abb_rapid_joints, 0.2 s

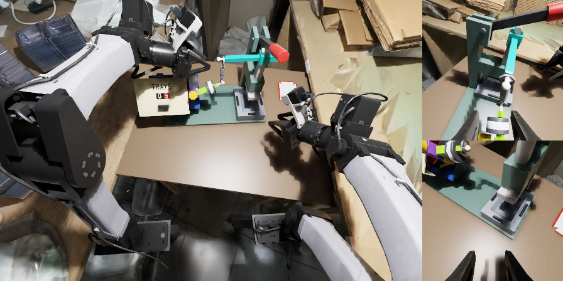R joints -18 60 36 -25 -40 -38, 290 -206 142, 68 46 -57, 57 -82 0, 36. L joints -10 112 96 -32 61 33, 441 3 227, 16 -91 -38, -95 -24 18, 37. Camera 32 10 599, 41 -4 -91, -6 -100 1
T_ROB_R: MoveAbsJ [-18.0,59.6,35.7,-24.8,-39.8,-37.6], vmax, fine, tool0;
T_ROB_R: g_MoveTo 35.7;
T_ROB_L: MoveAbsJ [-10.4,111.7,95.9,-32.0,60.9,33.4], vmax, fine, tool0;
T_ROB_L: g_MoveTo 37.5;

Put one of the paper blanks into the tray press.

T_ROB_R: g_MoveTo 36.4;
T_ROB_L: MoveAbsJ [-10.3,110.3,96.6,-33.2,62.4,34.8], vmax, fine, tool0;
